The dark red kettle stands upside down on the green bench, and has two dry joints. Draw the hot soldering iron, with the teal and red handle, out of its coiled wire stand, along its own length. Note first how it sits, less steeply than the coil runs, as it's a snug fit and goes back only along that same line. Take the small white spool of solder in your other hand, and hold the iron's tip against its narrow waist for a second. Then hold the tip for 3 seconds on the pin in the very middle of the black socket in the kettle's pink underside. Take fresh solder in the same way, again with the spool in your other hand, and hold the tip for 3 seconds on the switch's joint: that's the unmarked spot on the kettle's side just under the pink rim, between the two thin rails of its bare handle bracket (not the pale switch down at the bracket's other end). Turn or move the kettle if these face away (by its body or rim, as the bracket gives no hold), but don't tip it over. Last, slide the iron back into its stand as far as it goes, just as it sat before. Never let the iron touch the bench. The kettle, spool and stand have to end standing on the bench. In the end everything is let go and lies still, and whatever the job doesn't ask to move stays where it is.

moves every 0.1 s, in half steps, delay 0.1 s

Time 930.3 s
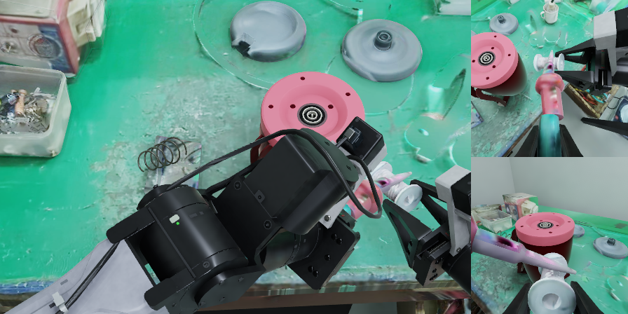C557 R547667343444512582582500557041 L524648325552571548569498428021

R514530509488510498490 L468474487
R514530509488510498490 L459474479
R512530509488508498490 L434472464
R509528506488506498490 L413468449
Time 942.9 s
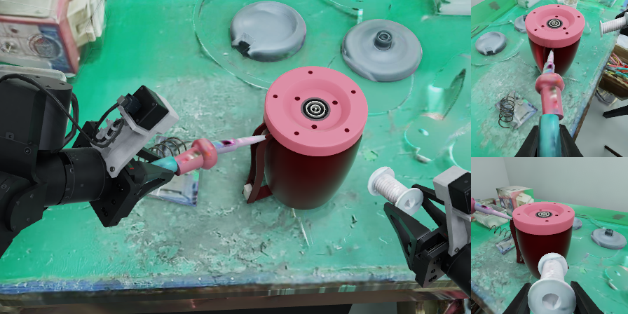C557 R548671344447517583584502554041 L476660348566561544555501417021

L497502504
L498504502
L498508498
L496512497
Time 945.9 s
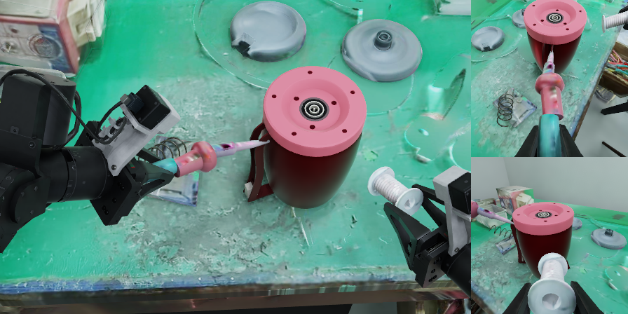C557 R548671344447517583584502554041 L476662348565563542555500416021

L498492510
L500494510
L500494508
L503492507
L503490507
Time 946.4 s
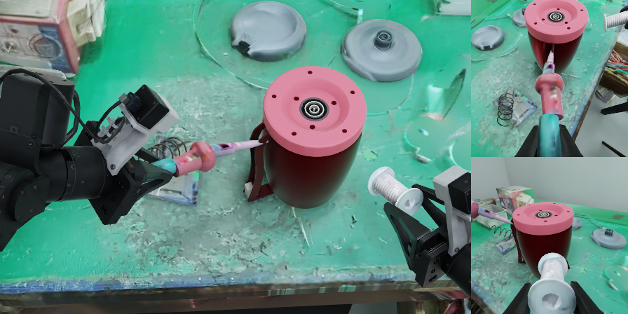C557 R548671344447517583584502554041 L476663349565563542555499416021

L501490506
L501492504
L501492504
L501494504
L501492504
L501494504
L502494502
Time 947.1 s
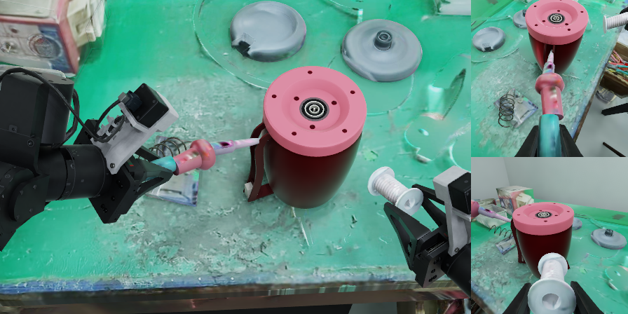C557 R548671344447517583584502554041 L476662349565563543555500416021

L502496502
L502496502
hold
hold
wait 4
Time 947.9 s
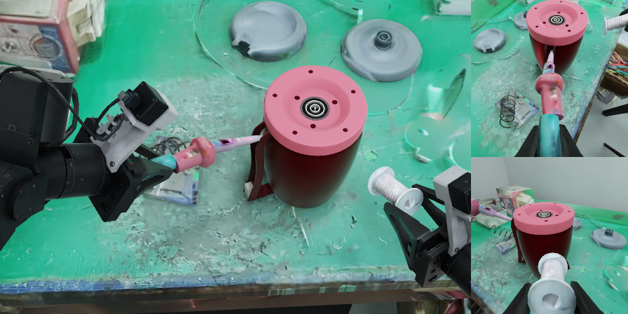C557 R548671344447517583584502554041 L476662349565563543555500416021

hold
hold
hold
hold
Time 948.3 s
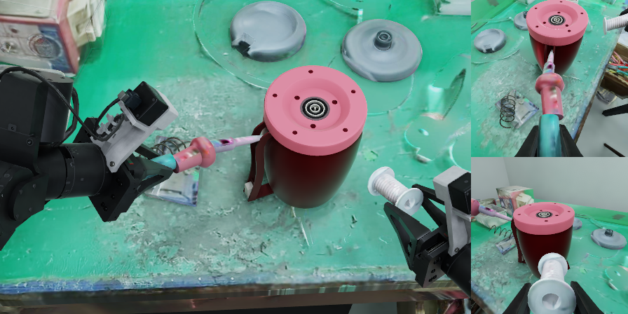C557 R548671344447517583584502554041 L476662349565562543555500416021

hold
hold
hold
hold
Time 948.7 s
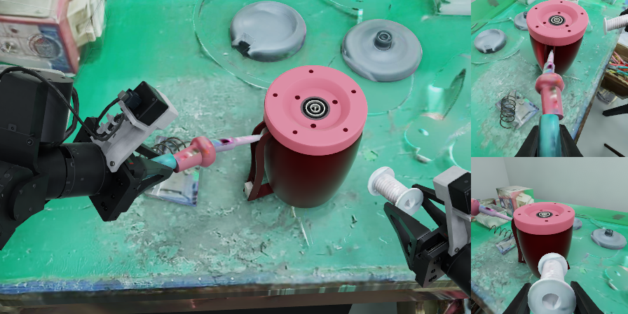C557 R548671344447517583584502554041 L476662350565562543555500416021

hold
hold
hold
hold
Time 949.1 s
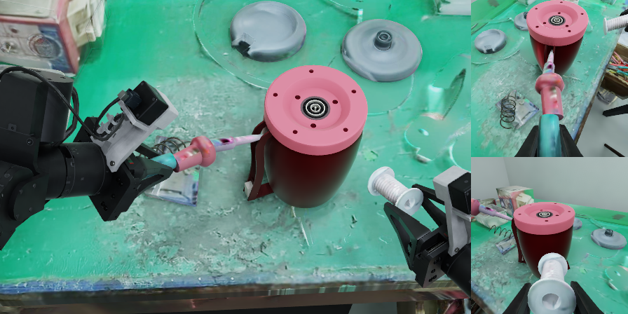C557 R548671344447517583584502554041 L476662350565562543555501416021

hold
hold
hold
hold
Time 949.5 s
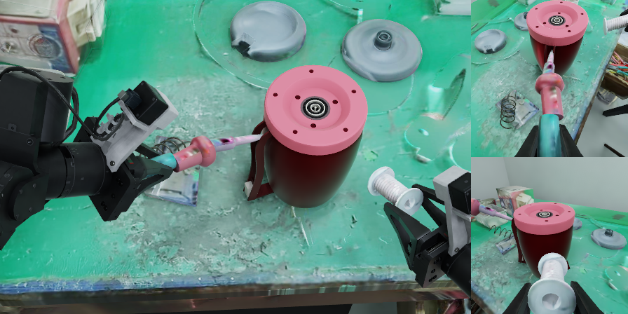C557 R548671344447517583584502554041 L476662350565562543555501416021

hold
hold
hold
hold
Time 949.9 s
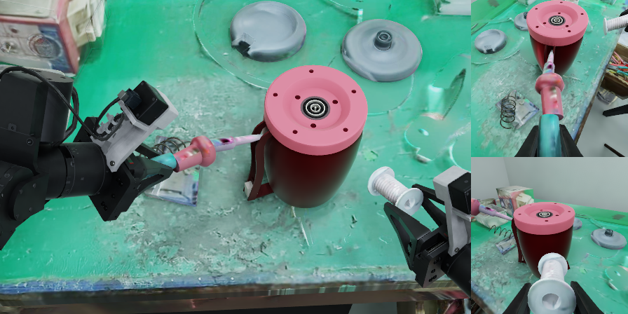C557 R548671344447517583584502554041 L476662350565562543555501416021

hold
hold
hold
hold
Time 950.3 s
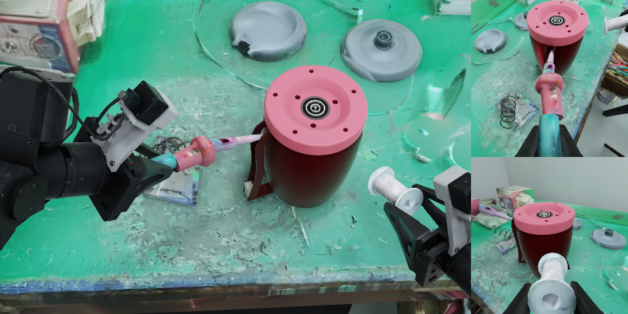C557 R548671344447517583584502554041 L476662350565562543555501416021

hold
hold
hold
hold
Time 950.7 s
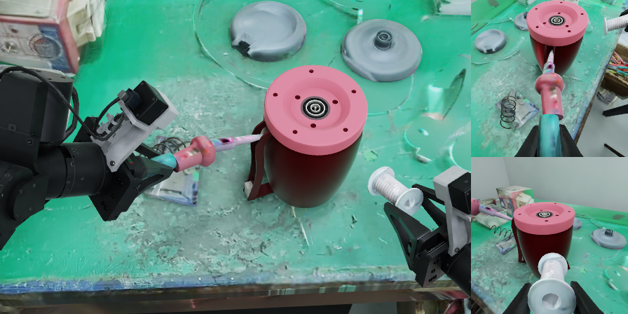C557 R548671344447517583584502554041 L476662350565562543555500416021

L498508491494500501490
L495516483487500501490
L495516483489500502490
L495516483489500502490
L495516483489500502490
L495516483489500502490
L495516483489500502490
L495516483489500502490
L495516483489500502490
L497516485489500502490
R503504505496500499490 L497514485491500502490
R506506509491500496490 L496512489493500503490
R515514524480500488490 L497508495
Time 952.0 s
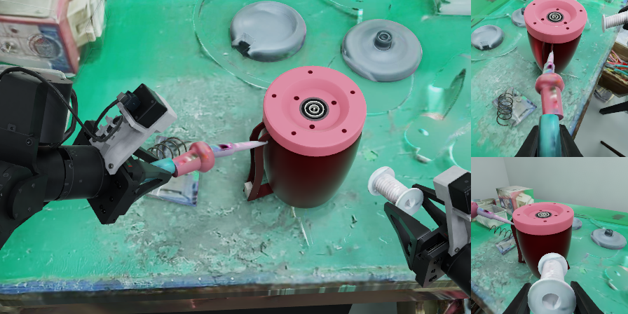C557 R549670345447517583584502553041 L475663348565564541554498416021

R524526534467500481490 L496506497
R529544537454498476490 L490500498
R530570533442496474490 L484496499
R529594529432496472490 L467488493504500499490
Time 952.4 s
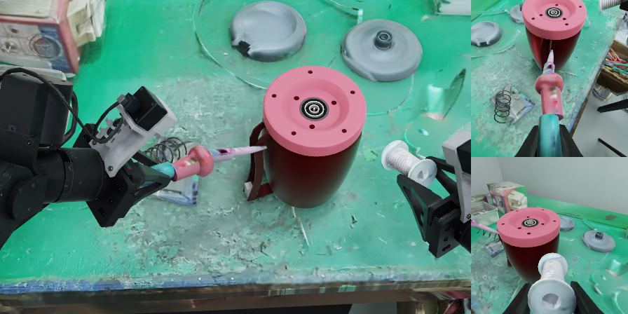C557 R553665353451527583586498552041 L475664347565565539554496416021

R528606520427496470490 L449480491509500498490
R530604514425496470490 L435478478513496499490
R536600514427498468490 L434478464513494499490
R539598510427498466490 L440494445510482500490
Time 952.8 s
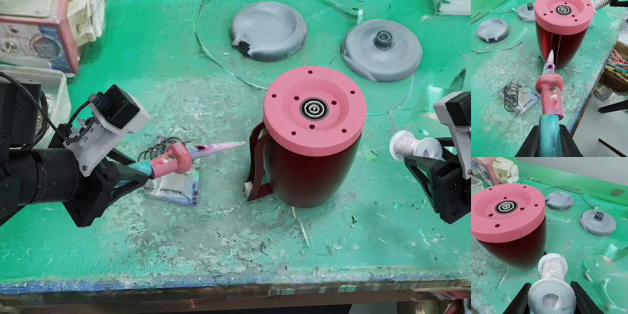C557 R557670362455552572585500553041 L466662346564563544558497419021

R540600504425498466490 L441506439508472502490
R530590486438498475490 L460508457508476502490
R533588480438500475490 L455506470510464502490
R535586481434500474490 L450510475511454504490
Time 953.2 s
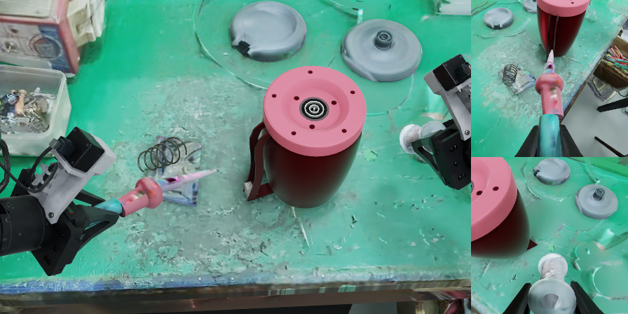C557 R561675368462570560585500553041 L460664335561564548564496424021

R541580500432500472490 L441522461509444504490
R543584499429500469490 L440516463511440504490
R542592484425498468490 L445512472511438504490
R542592474423498469490 L445514478511438504490
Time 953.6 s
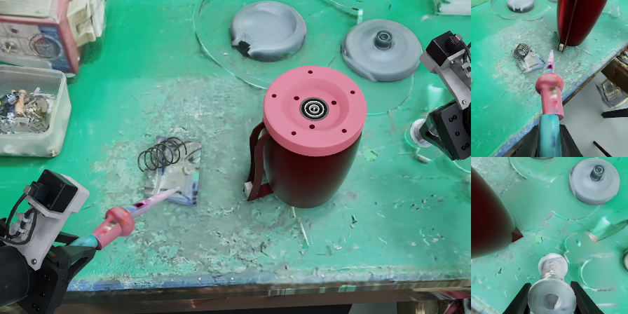C557 R567678377472584547585499553041 L453669325547565559580497440021

R530584455434498476490 L454508496512450502490
R524586442439498481490 L459510510510454502490
R517586436442498484490 L465510521510458502490
R513574450451498488490 L475508521511468504490
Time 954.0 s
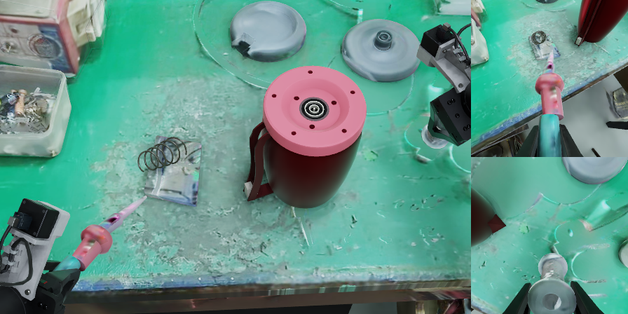C557 R572684381482594530585500552041 L449673320533567567591497458021

R509578449459498489490 L481502531514474503490
R504578442463496492490 L488492538516480501490
R501574445466496495490 L493492543516486501490
R499572449468496495490 L495498542514488503490
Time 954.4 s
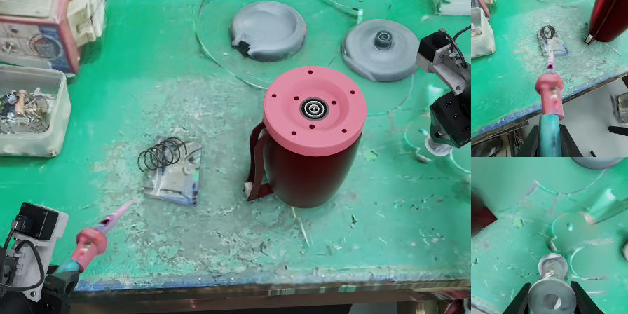C557 R573688381484596525586501552041 L448675321528567569593498464021

R499566455472498496490 L496502540512490502490
R498566459474498497490 L496500538512490502490
R498564463476498497490 L498500538512492502490
R499558465478498495490 L497498536512492502490
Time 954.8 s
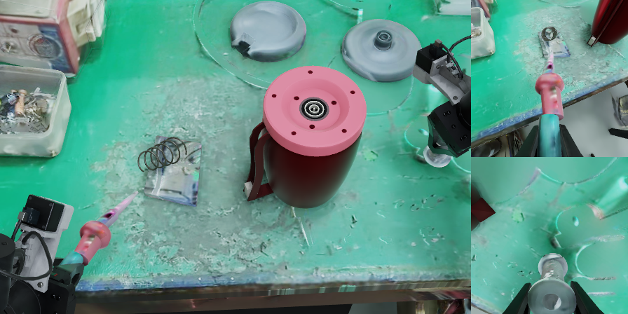C557 R573692379484596521586502552041 L449676324527568568594498465021

R499552465478498495490 L495494532514492503490
R499548465478498495490 L494490527514492503490
R497544465478498495490 L493488525514492503490
R497544465478498497490 L493490523512492502490
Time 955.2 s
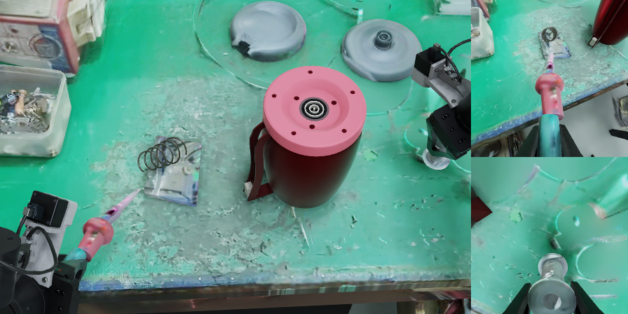C557 R573694379485597521586502552041 L449677325527567569594498465021

R498544463478498497490 L494492521512492502490
R498544463478498497490 L494492521512492502490
R499542465478498497490 L494492519512494502490
R500534469482498498490 L495494515508496502490
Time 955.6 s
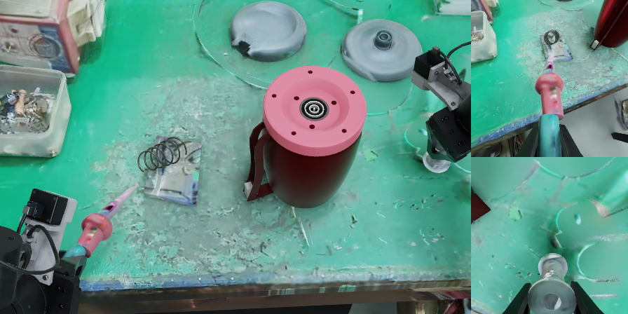C557 R573695378485597520586502552041 L449676326526566571594499466021

R501526476486498499490 L496496509506498501490
R500516482490498500490 L499498504
R498506489
R499502496
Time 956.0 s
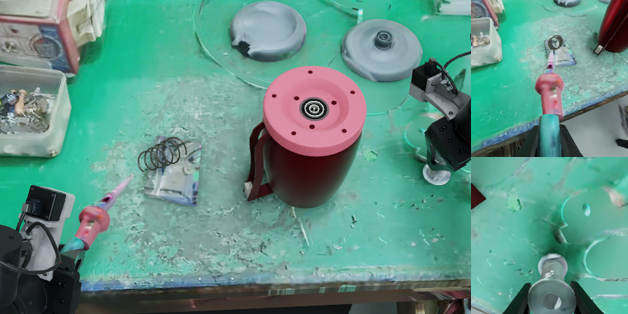C557 R573699375486598513585505552041 L448676328524564573595501468021

hold
hold
R499496504
R499496504
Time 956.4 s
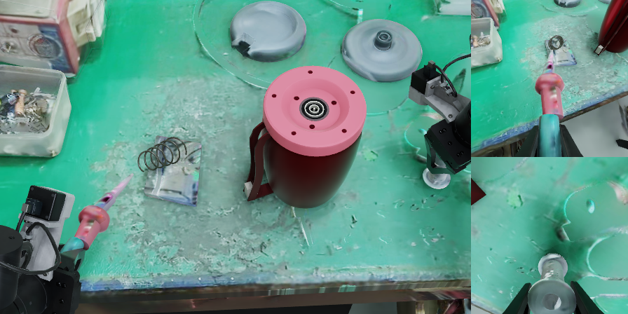C557 R573699375486598512585506552041 L448676328524564573595501468021

R499496504
R499496504
R499496504
R499496504
R499496504
R499496504
R499496504
R500496502
R500496502
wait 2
L504500503
L507500508
L507502508
L506504511
L507508516
L505506515
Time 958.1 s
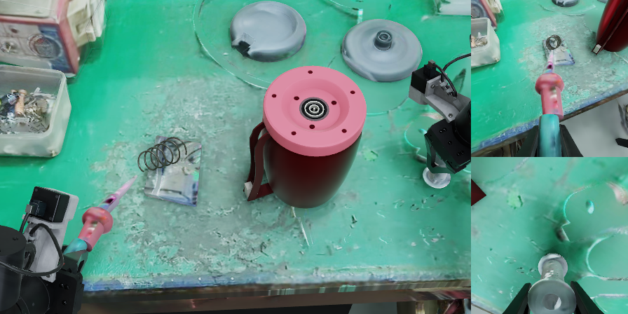C557 R573699375486598512585506552041 L449676328525564573594501467021

L503502513
L501498513
L501498513
L501498513
L502498511
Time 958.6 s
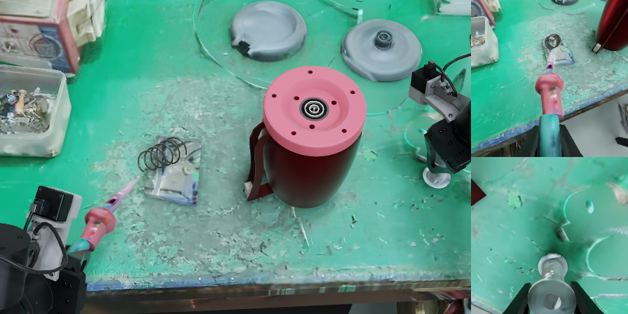C557 R573699375486598512585506552041 L450677328525564572594501467021

L500498510
L500496508
L499496506
L499496504
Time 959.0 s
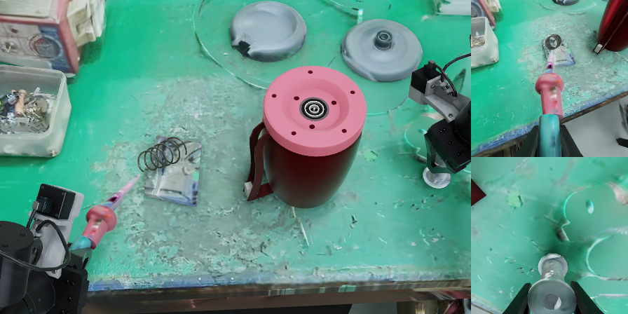C557 R573699375486598512585506552041 L450677329524564573594501467021

L500496502
L500496502
hold
hold
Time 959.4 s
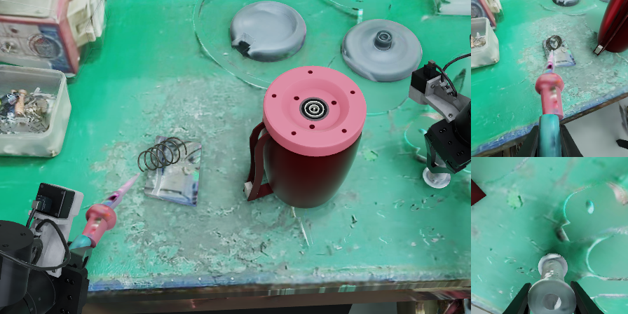C557 R573699375486598512585506552041 L450677330524564573595501468021

hold
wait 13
R500502500 L501504504
L502506511
R500506500 L506510520502502498490
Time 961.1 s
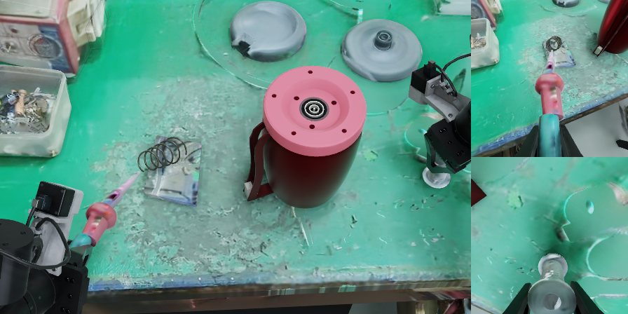C557 R573699375486598512585506552041 L450678330524565573595501468021

R500510498 L511508527
R500516498 L517508534507504497490
R500520498 L518512541509502498490
R498524498 L521512545511502496490
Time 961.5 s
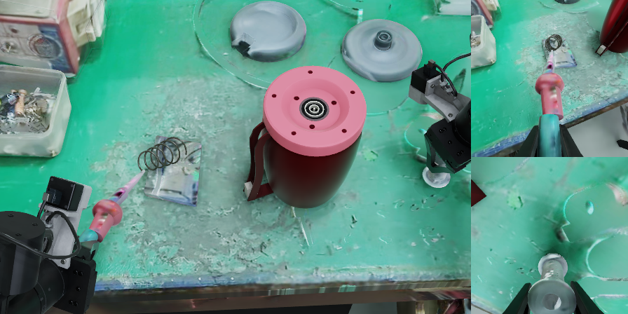C557 R573699375486598513585505552041 L452681334524564573595501468021

R499526496 L523514548511504496490
R499524496 L523516546511504496490
R501522496 L522514543511504496490
R499518494 L516508530509504496490
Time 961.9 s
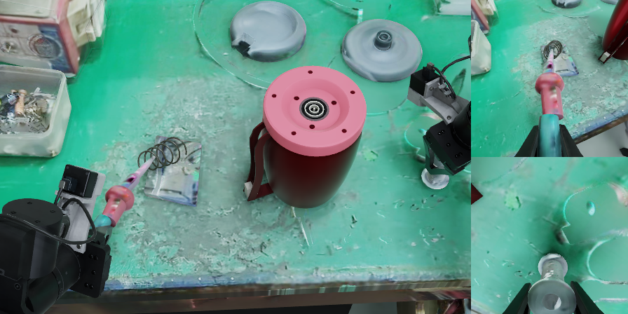C557 R573701375486598513585506552041 L454684341525562574594501467021

R499516496 L513506527509502498490
R499514494 L514506523509502498490
R499512494 L514508523507502497490
R501514494 L510504519507502497490
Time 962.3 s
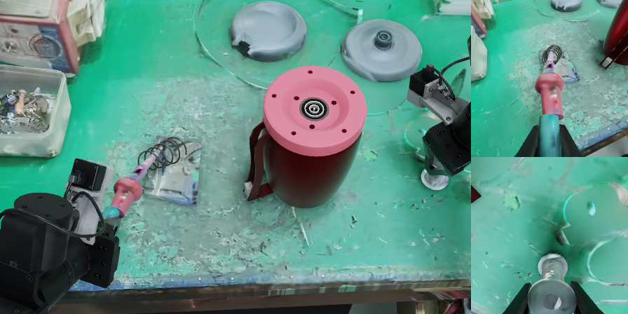C557 R573702375486598513585506552041 L456686345526560576594501467021

R499510496 L509504516507502497490
L509504516507502497490
L509508516505502497490
L507506514
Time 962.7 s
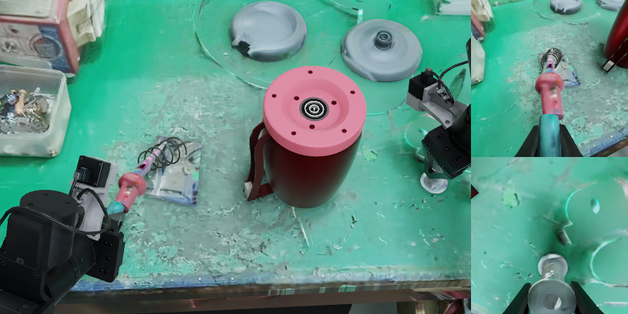C557 R573703374486598512585506552041 L457688347526559577594501467021

L508506512
L507504508
L505502503
L504500501
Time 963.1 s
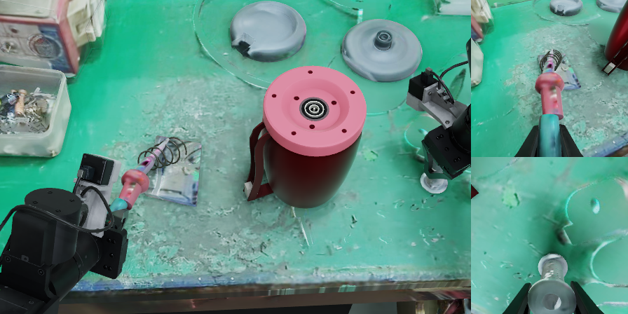C557 R573703374486598512585506552041 L457688348527558577594501467021

L504500501
L504500501
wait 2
R500500500500500500540 L502502500502502500540
R500502500500500500540 L502502500502502500540
R500500498500500500534 L502502498502502500534
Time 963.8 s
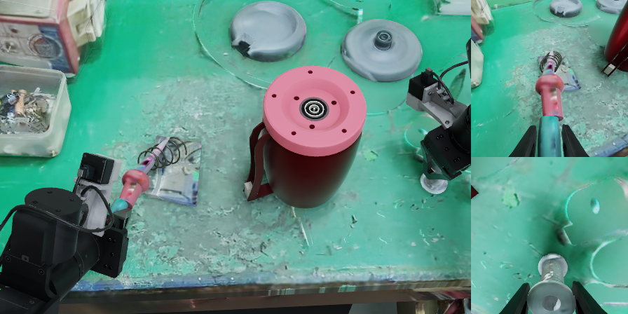C557 R573703375486598512585506552078 L458687349527556578594501467058

L499508496498502502505
R500496498 L497512493
R500494498 L498514491
R500494498 L502514492
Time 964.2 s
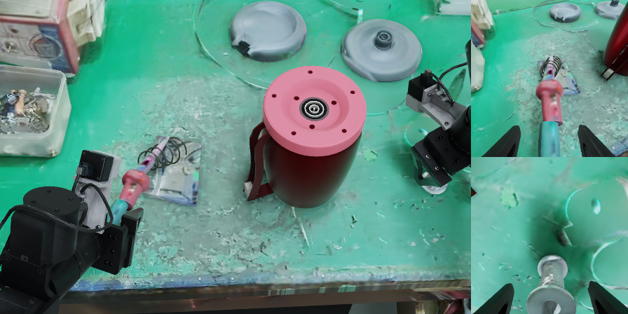C557 R573704375486598512585506552080 L458687349528555579594500466061

R500494498 L500514492
R500486498 L495502483
R500476500 L491490474
R502452502 L484464450
R500428502 L476438430
R501416496 L471422416
R499424485492500498500 L468432409493500503500
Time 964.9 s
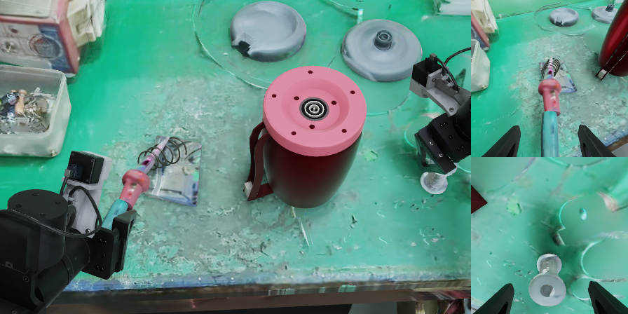C557 R573692378486597519585502552080 L456676343528552581594500467061

R499456475486500499500 L472462421489500506500
R498496469480500500500 L477478434486500507500
R497532465473500501500 L487490456489500506500
R498544473476500499500 L491492474493500505500
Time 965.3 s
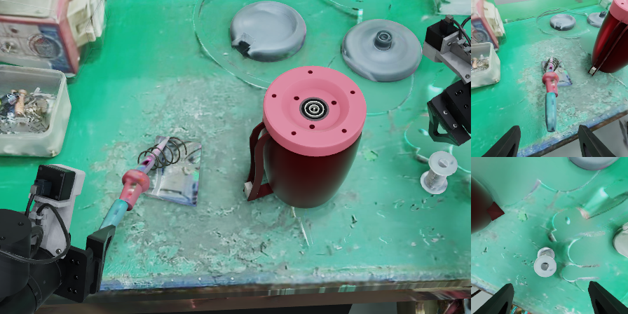C557 R574680378486597521585501552080 L452671334528555579594500466061

R498540481482500500500 L493488484
R499534487486500499500 L496482491
R498530489488500499500 L495480493
R498530491488500499500 L497478493
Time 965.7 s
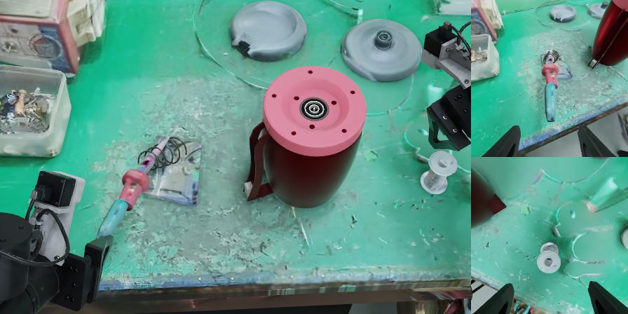C557 R574682376486597518585503552080 L452673333527558577594500466061

R499528494490500500500 L497478495
R499520496492500500500 L498484498
R499508496 L498494500
hold
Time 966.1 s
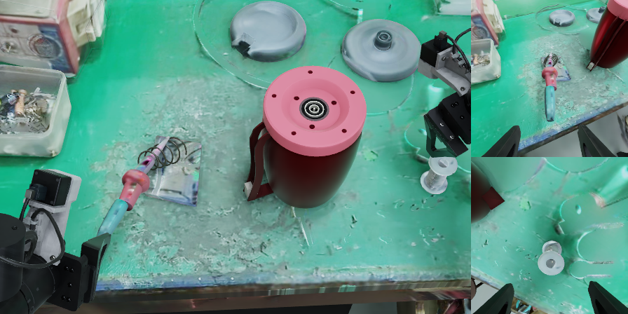C557 R574686375486598513585506552080 L452670332528556578594500466061

R498496500
R500496502
R500494502
hold
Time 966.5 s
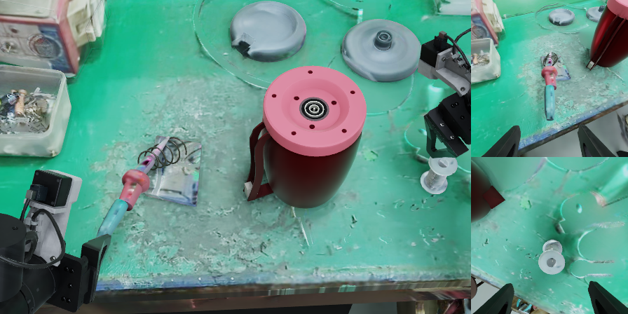C557 R574685375486598513585505552080 L452670332528557578594501466061

R498504500
R498506500
R500506500
R500506500
R500506500
R500504500
R500504500
R500504500
hold
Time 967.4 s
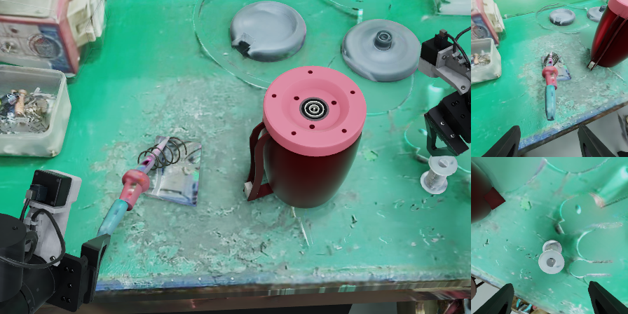C557 R574685375486598513585505552080 L452670332527557578594501466061

hold
hold
hold
hold
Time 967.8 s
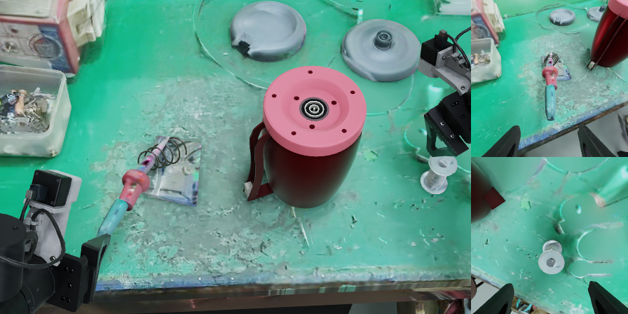C557 R574685375486598513585505552080 L452670332527557578594501466061

hold
hold
hold
hold
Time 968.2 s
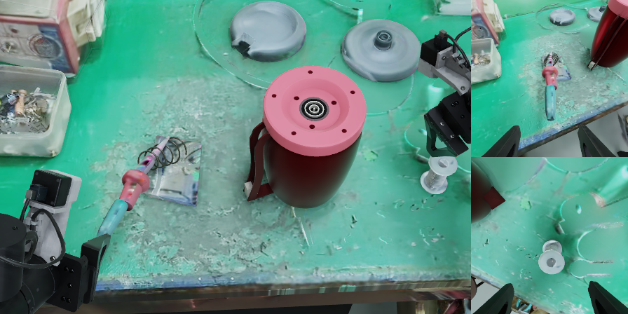C557 R574685375486598513585505552080 L452670332527557578594501466061

hold
hold
hold
hold
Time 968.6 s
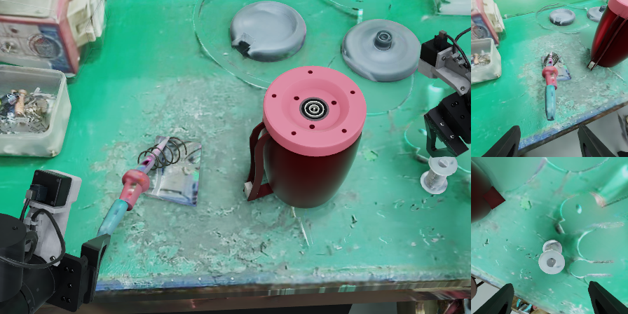C557 R574685375486598513585506552080 L452670332527557578594501466061

done
